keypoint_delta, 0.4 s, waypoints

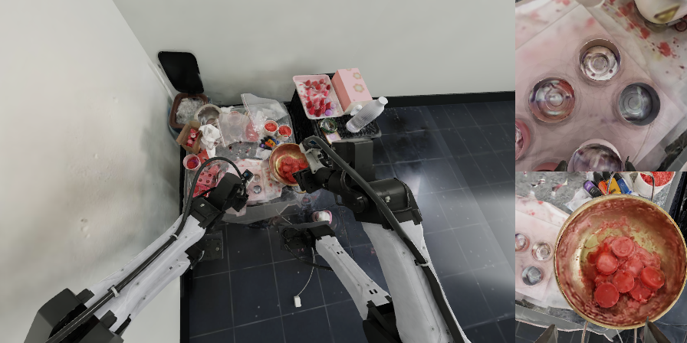R 173 455 140, -24 86 45, 90 2 44, 59. L -32 606 93, 39 85 35, 77 -10 -63, 37. Camera 654, 5 96 29, 100 -5 0

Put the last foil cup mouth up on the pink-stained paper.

R500503501500505494508503499 L506505505487506504500497504
